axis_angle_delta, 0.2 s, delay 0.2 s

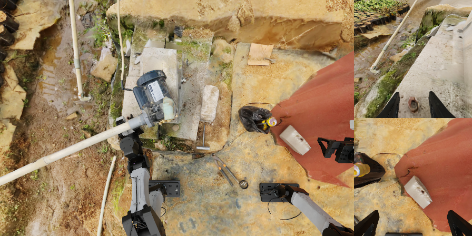R 271 -352 302, 45 0 -89, 1 -100 0, 95. L 361 456 122, 85 35 -38, 39 -92 1, 42. Camera 299 206 945, 8 2 -100, 0 -100 -2

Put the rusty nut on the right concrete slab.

right position: 0.0 0.0 0.0
left position: 0.2 0.0 -1.3; rotation: -0.38 0.91 -0.20 2.2; gripper: 4.2
